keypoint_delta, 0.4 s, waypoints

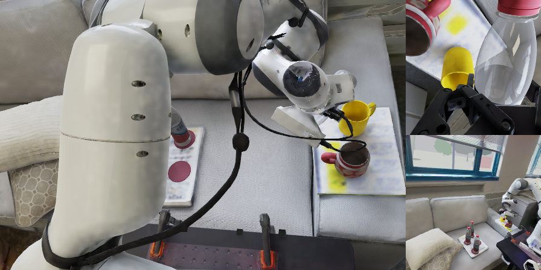R 131 820 559, 22 90 39, -69 -14 71, 66. Camera 1069, -22 82 53, 97 26 0

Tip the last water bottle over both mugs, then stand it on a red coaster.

R618528465486483549524507472
